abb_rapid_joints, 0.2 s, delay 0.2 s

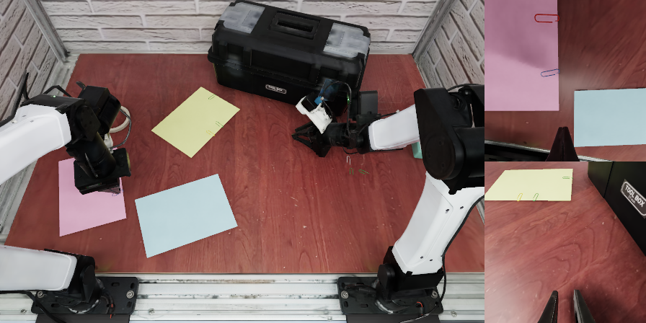R joints 5 109 45 16 -43 -33, 393 -157 33, 44 71 -55, 84 -55 -4, 18. L joints -9 78 51 -63 0 -28, 207 266 83, -1 -1 -100, 31 -95 1, 0. Camera -118 -6 707, 53 0 -85, 0 -100 0
T_ROB_R: MoveAbsJ [5.2,108.8,45.5,15.8,-42.6,-33.4], vmax, fine, tool0;
T_ROB_R: g_MoveTo 18.2;
T_ROB_L: MoveAbsJ [-9.2,77.6,50.7,-62.9,0.1,-28.3], vmax, fine, tool0;
T_ROB_L: g_MoveTo 0.0;

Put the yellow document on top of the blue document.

T_ROB_R: MoveAbsJ [16.9,114.7,50.3,28.0,-31.0,-20.0], vmax, fine, tool0;
T_ROB_R: g_MoveTo 21.4;
